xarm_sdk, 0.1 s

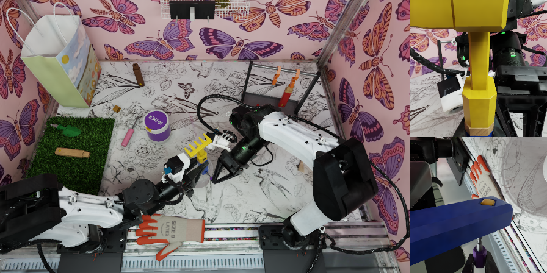R 141 -68 154, -52 66 -55, 33 -43 -84, 11. L 175 -27 205, 63 -78 5, -78 -62 4, 20. Camera -93 -21 849, 47 -2 -88, -2 -100 2
right.set_servo_cartesian([140.9, -68.1, 154.3, -123.2, 0.2, 38.0])
right.set_gripper_position(99)
left.set_servo_cartesian([175.0, -27.0, 205.1, 36.3, -86.3, 92.4])
left.set_gripper_position(183)

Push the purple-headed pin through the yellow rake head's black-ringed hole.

right.set_servo_cartesian([143.3, -69.1, 149.9, -123.6, 1.2, 37.4])
right.set_gripper_position(0)
left.set_gripper_position(73)
